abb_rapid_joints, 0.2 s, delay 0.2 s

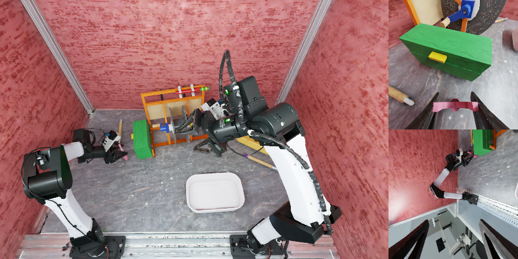R joints 33 86 129 -86 -42 56, 181 -49 456, 9 85 -53, -3 -53 -85, 87. L joints 17 108 62 -22 56 62, 399 282 79, 43 -73 -52, -85 -53 5, 53. Camera -131 -60 883, 63 -1 -77, -1 -100 0
T_ROB_R: MoveAbsJ [32.9,86.3,128.6,-85.8,-41.6,56.3], vmax, fine, tool0;
T_ROB_R: g_MoveTo 86.7;
T_ROB_L: MoveAbsJ [16.7,108.0,61.6,-22.3,56.3,62.1], vmax, fine, tool0;
T_ROB_L: g_MoveTo 53.3;

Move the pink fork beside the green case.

T_ROB_R: g_MoveTo 87.5;
T_ROB_L: MoveAbsJ [16.7,109.0,60.8,-19.1,56.3,62.0], vmax, fine, tool0;
T_ROB_L: g_MoveTo 41.5;
